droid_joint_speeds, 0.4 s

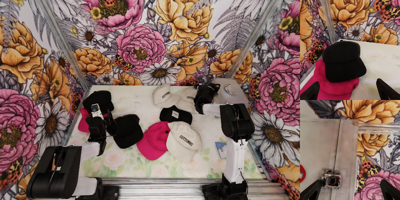R joints 6 128 78 39 60 -81, 555 -391 157, 58 -81 -10, 7 -7 100, 93. L joints -1 84 21 50 -18 -3, 387 350 147, 93 29 -22, 30 -95 -2, 93. Camera -61 58 795, 64 -1 -76, -1 -100 0

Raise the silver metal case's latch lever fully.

[0.00, -0.01, 0.01, -0.02, 0.00, 0.00, 0.00, 0.00, 0.00, 0.00, 0.00, 0.00, 0.00, 0.00]
